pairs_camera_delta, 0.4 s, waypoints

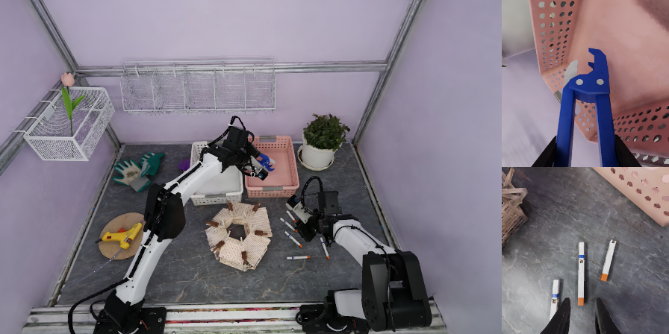R 167 208 907, -41 21 89, 70 -55 45, 25. L 16 -42 1010, 48 -2 88, -61 71 35, 48. Camera 874, 0 -64 -77

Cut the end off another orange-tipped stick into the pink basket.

R: position x=+0 y=+25 z=+24 rotation rx=-1.3 ry=+0.3 rz=-0.2 grip=+1 | L: rotation rx=+0.0 ry=+0.1 rz=+0.0 grip=-1
